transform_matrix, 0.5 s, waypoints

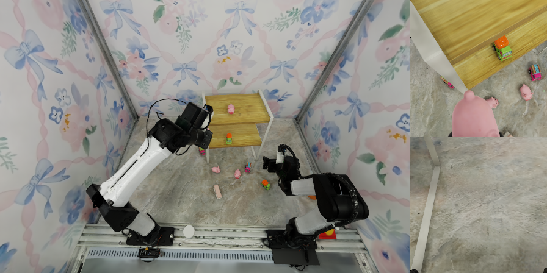R 377 -298 62, 89 4 -45, 3 -100 -3, 93. L 306 73 338, 60 -34 -72, -48 -88 2, 27. Camera -127 61 869, 63 2 -78, 2 -100 -1
right matrix: 0.453 0.028 0.891 0.377 -0.011 -0.999 0.037 -0.298 0.891 -0.027 -0.452 0.062; gripper: 0.093
left matrix: 0.644 -0.478 0.598 0.306 -0.334 -0.878 -0.342 0.073 0.689 0.020 -0.725 0.338; gripper: 0.027

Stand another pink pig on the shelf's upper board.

right matrix: 0.452 0.028 0.892 0.377 -0.011 -0.999 0.038 -0.298 0.892 -0.027 -0.451 0.062
left matrix: 0.588 -0.207 0.782 0.336 -0.119 -0.978 -0.169 0.022 0.800 0.006 -0.600 0.408; gripper: 0.024
